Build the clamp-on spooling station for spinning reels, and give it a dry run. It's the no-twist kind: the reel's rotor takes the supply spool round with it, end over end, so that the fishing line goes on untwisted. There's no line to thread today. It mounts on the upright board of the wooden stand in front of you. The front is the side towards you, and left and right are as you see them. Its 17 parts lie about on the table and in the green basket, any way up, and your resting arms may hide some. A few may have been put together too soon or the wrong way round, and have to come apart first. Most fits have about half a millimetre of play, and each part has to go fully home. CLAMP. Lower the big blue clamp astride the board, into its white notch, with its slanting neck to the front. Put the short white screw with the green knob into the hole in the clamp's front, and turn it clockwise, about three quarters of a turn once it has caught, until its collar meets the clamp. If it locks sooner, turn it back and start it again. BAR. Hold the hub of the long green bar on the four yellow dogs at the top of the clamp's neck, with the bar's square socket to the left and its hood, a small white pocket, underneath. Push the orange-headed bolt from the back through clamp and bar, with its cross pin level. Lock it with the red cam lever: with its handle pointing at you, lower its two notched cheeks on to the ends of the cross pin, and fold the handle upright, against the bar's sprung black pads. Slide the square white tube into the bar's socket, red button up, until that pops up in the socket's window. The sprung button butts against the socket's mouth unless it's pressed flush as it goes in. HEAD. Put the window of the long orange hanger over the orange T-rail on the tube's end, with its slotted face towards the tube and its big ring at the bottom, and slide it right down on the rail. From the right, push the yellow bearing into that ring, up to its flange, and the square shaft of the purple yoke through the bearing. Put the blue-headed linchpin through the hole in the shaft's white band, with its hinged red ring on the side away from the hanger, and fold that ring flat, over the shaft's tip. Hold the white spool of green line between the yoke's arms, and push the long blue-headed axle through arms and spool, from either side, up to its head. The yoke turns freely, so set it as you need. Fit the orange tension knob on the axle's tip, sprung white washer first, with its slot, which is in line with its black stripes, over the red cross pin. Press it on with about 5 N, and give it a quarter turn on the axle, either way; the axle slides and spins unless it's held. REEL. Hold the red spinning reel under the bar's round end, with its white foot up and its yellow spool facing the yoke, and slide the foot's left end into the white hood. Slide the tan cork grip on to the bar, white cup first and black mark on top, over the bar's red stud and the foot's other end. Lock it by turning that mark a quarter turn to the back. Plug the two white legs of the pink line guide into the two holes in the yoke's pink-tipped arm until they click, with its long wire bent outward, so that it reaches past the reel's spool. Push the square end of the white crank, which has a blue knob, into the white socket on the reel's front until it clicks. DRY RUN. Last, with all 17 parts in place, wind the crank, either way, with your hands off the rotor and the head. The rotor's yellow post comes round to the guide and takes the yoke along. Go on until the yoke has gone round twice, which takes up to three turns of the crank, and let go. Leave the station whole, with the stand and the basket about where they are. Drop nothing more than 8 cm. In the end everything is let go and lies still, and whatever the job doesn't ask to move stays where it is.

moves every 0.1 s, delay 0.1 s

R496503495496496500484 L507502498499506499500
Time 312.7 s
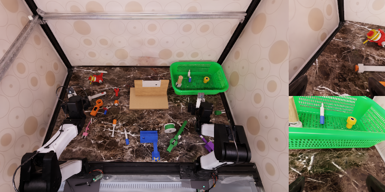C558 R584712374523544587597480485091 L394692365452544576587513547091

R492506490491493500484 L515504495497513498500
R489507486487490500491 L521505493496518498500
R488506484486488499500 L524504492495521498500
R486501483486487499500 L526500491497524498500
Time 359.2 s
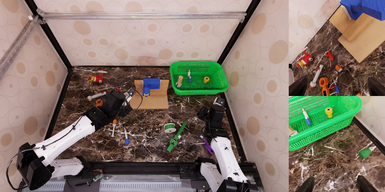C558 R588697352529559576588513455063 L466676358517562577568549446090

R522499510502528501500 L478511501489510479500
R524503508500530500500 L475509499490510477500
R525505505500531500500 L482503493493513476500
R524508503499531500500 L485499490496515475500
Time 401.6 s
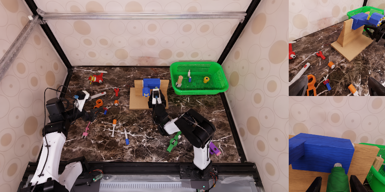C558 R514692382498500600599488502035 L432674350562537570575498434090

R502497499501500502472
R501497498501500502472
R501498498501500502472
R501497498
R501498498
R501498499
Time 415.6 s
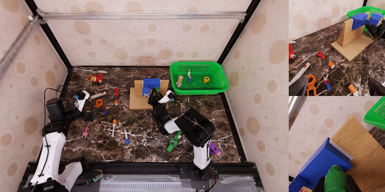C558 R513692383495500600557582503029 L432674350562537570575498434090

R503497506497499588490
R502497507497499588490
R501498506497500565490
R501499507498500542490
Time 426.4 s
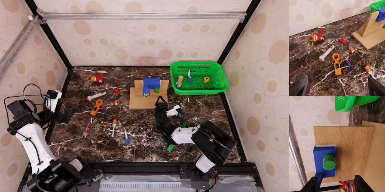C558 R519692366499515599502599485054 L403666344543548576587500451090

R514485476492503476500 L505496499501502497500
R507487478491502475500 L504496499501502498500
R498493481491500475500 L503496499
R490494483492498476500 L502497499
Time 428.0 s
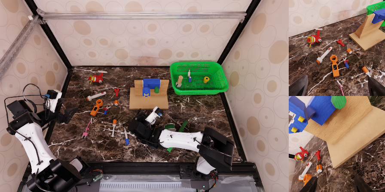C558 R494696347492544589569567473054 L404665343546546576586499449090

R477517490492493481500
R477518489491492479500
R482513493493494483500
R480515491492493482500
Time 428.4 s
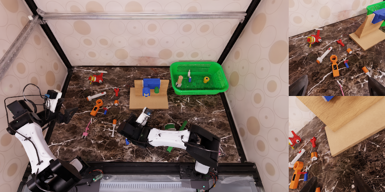C558 R483701344492552585581553475054 L404665343546546576586499449090

R480517489491493479500
R483513492493494482500
R481516489492493480500
R482518489492492478500
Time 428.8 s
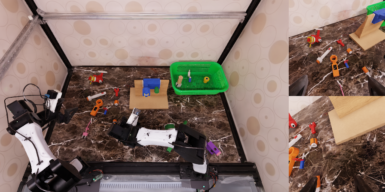C558 R473706341493561579591537480054 L404665343546546576586499449090

R486513493493494482500
R484515490493493481500
R483515490492493479500
R485511493494495483500
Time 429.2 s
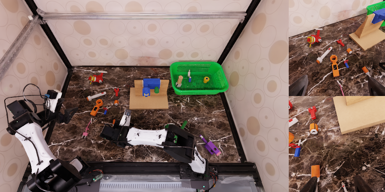C558 R465710339495566575596524485054 L404665343546546576586499449090

R486512493495495485500
R492510494496496486500
R488507497497497489500
R491506498498498490500
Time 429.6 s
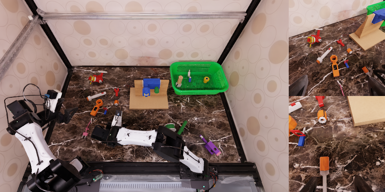C558 R456713337496570571598515490054 L404665343546546576586499449090

R495506498499498491500
R497505499500499492500
R498505500500500493500
R498504500500500493500
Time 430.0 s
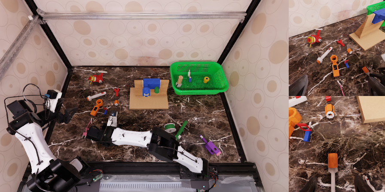C558 R451715336497572570599511493054 L404665344546546576586499449090

R499503501500500494500
R500503501500500494500
R500503501501500494500
R501503501501501494500
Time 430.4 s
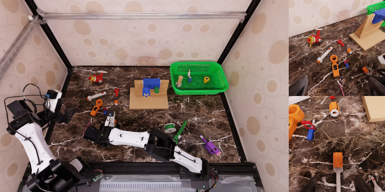C558 R448716336497572569599509494054 L404665344546546576586499449090

R504503500501501494500
R507502500501501495500
R508501501501501495500
R508500502501501496500
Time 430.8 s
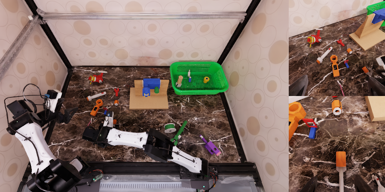C558 R447717336498572569600508495054 L404665344546546576586499449090

R508500502501501496500
R507500502501501496500
R505500502501501497500
R503499502
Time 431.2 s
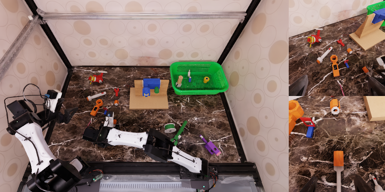C558 R448717336499573568600505495054 L404665344546546576586499449090

R501498503
R500498503
R500498503
R500499502
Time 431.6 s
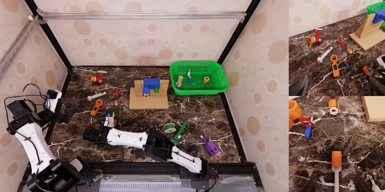C558 R449717336501573569600504495054 L404665344546546576586499449090

hold
hold
hold
R500507510502501501500
R500513516
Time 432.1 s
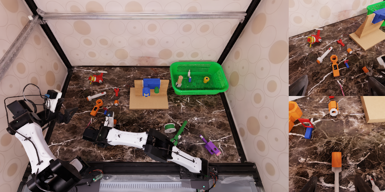C558 R449716336501572569600504495054 L404665344546546576586499449090

R499515517502501501500
R503519517502501499500
R504518514
R504516510501499497500
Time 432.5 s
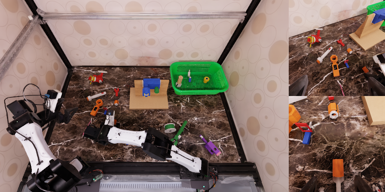C558 R449720340501570571600505493054 L404665344546546576586499449090

R502512507
R502511506
R503510507
R504511508
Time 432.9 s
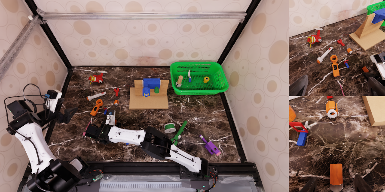C558 R449723342502570571600504494054 L404665344546546576586499449090

R504510507
R500509505499499499500
R497508503498499500500
R497507502
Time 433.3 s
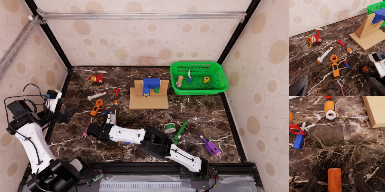C558 R450724344503570571600503493054 L404665344546546576586499449090

R496503502
R496499502
R496499501
R497500501
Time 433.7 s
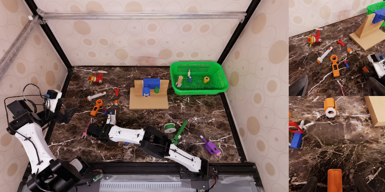C558 R450725344503570571600503493054 L404665344546546576586499449090

R497501501
R498501501
R498501500
R498500499
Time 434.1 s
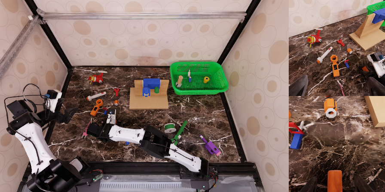C558 R450725345503570571600503494054 L404665344546546576586499449090

R498500498
R499500498
R499499499
hold
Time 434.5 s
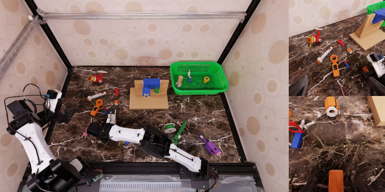C558 R449726345502571570600503494054 L404665344546546576586499449090

hold
R500499499500499500460
R500499500500500500460
R500499500500500500465
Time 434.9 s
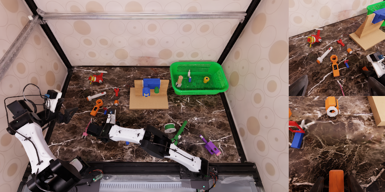C558 R449726345502571570600503494027 L404665344546546576586499449090

R501499500500500500480
R501499500500500500481
R501499500500500500481
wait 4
R501488496
R501476492 L501500499
R497467492501499501490
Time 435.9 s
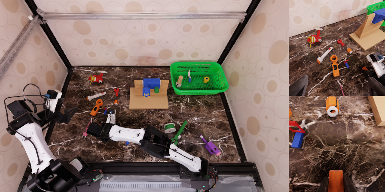C558 R449726345502571570600503494020 L404665344546546576586499449090

R493457494503499503490
R491446502505499508490 L501499499
R494440511507499510490 L501499499
R498441517508499510490 L502499498
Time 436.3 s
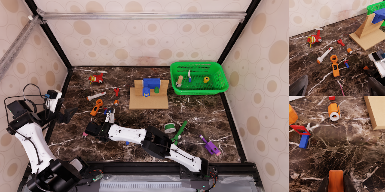C558 R448719344500571570600504496020 L404665344546546576586499449090

R502442521509499509490 L502499498
R507446524510500509490 L502499498
R510447527510501509490 L502499498
R507457520509501507490 L502499498
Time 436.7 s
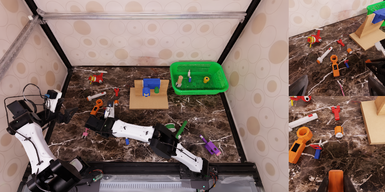C558 R449706348493567574599512498020 L404665343546546576586499449090

R506454520510501508490 L499496502502500500500
R509453519511502508490 L496493506504499501500
R514449521511502508490 L493490509506499501500
R511454519510502508490 L494490509506499501500
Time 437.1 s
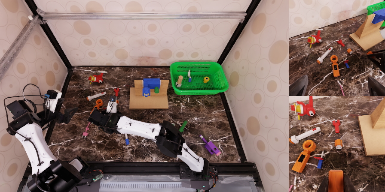C558 R451697353489563577599517499020 L404664344545546577586500449090

R513451520511503509490 L503493509506502500500
R514451519511503509490 L512496510506505499500
R517449519512503509490 L520499511506508497500
R513455517510502508490 L516501508504506497500
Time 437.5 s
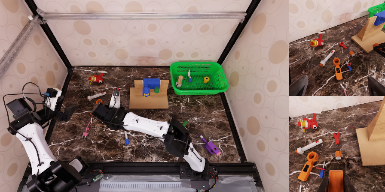C558 R455687357487557581597523500020 L405663346546543578585503448090

R516452516511503508490 L516502508504506496500
R518451516511503508490 L517502508504507496500
R522449516512503508490 L523504509504509495500
R517456514510503508490 L516502507504507496500
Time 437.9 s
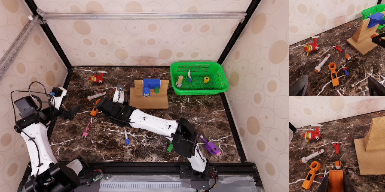C558 R460677361485551585596527501020 L410664348552541575582503442090

R519453513511504509490 L522503510505509495500
R521453512512504508490 L530504513506512495500
R526451512512504508490 L540506516506516493500
R521457511511504508490 L527503513505511495500
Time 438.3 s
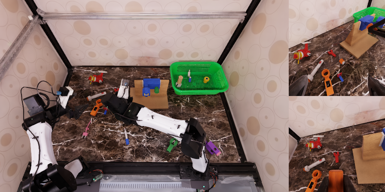C558 R466668365484544588595531501019 L419665350561537570575502434090

R522454510511504508490 L526502514506510494500
R525455509512504508490 L530503514506512494500
R529454509512504507490 L539505514507516493500
R534455508511503505490 L541509514505517493500
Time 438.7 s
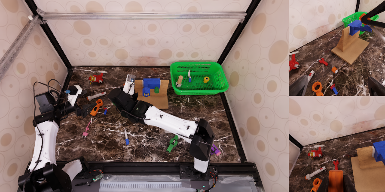C558 R473659367484537592594535502019 L429666354571531563566502425090

R534457507509502502490 L540511512503516493500
R534464505507501500490 L540513510502516493500
R528474515503499496490 L540512512502516494500
R524483524498498493490 L540511515502516494500
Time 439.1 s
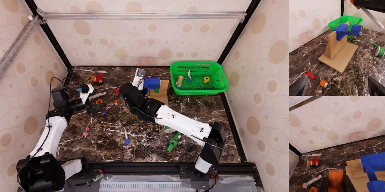C558 R484649369487531594594534502019 L443670357583526550552499414090

R516489526496497492490 L534508514503513495500
R506499529493496491490 L520502510504508496500
R496515531489494489490 L508494507505504497500
R491525528488494489490 L502493504505502498500
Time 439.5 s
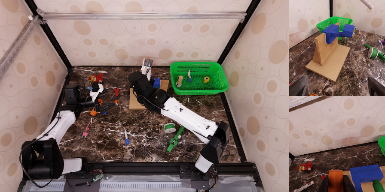C558 R491645378490534593596528500019 L452675360589523539541496409090

R494531529487495490490 L502496503503502498500
R497529529487495491490 L501497503502502499500
R497517522491496495490 L501498502
R499517519492496495490 L501499502
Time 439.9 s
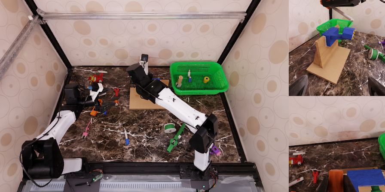C558 R491655389492548587599517500019 L453673361590521538539497408090

R499519516491496495490
R499519518491496495490
R501522519490497496490
R503524517489497495490
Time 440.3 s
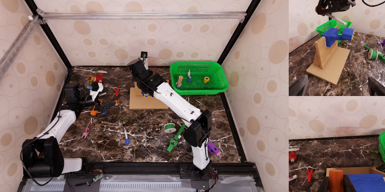C558 R492660394493556583599511500019 L453673361590520537539498408090

R503523515490497496490
R503522513490497497490
R504523511490497497490
R504521511491497497490
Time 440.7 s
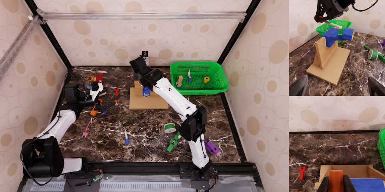C558 R494666398495564577600507501019 L453673361590520537539498408090

R504521509491498498490
R501515506494498499490
R501512508496499500490
R500510509
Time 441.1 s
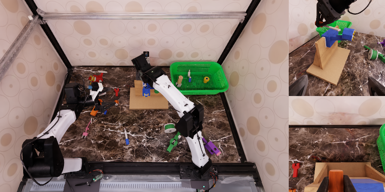C558 R497672400496570572600504501019 L453673361590520537539498408090

R499507510498500501490
R499508507
R498508503499499501490
R499509499498499500490
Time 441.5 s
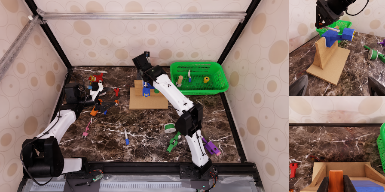C558 R498674401497571570600503501019 L453673361590520537539498408090

R499508497
R499501497500500501490
R498498498
R498492500502500503490
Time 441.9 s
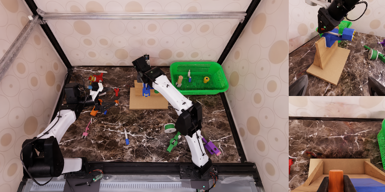C558 R498679400499574567600501501019 L453673361590520537539498408090

R499492500502500503490
R499492500502500503490
R498492500502500503490
R498492500502500502490
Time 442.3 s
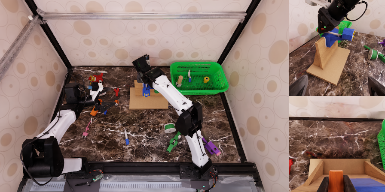C558 R498679400499574567600501501019 L453673361590520537539498408090

R498492500
R499492500
R499492500
R499493501
R499494501
R499497501
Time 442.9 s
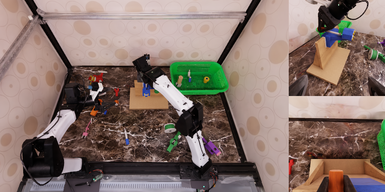C558 R498677400498573568600502501019 L453673361590520537539498408090

R499498501
R500498501
hold
R500498498498500500490
R499498495495499500490
R500498495496499500490
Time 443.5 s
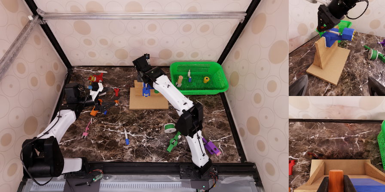C558 R498676400497573568600503501019 L453673361590520537539498408090

R500506496496500499490
R501518496494500497490
R501517497494500497490
R501517497495500497490
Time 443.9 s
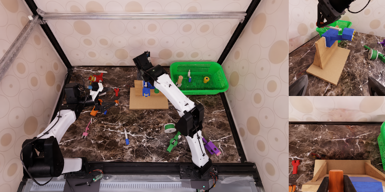C558 R498672399495573569600505502019 L453673361590520537539498408090

R500516498495500497490
R500514500496501498490
R500513501497501498490
R499511501
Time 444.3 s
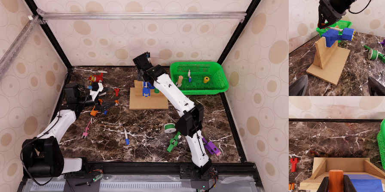C558 R498674399496574567600504502019 L453673361590520537539498408090

R500507501
R500503501
hold
hold
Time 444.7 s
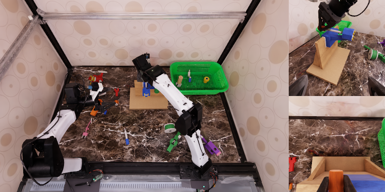C558 R498676399497576565600503501019 L453673361590520537539498408090

R500502500500500499490
R500504499501499497490
R501504498
R501503498
R501497497
R500491498504500500490
R500490496503500500490
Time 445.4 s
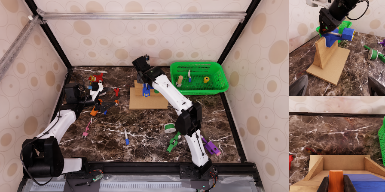C558 R499680398499577564600501501019 L453673361590520537539498408090

R500500500500500500490
hold
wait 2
R501498502
R502497505
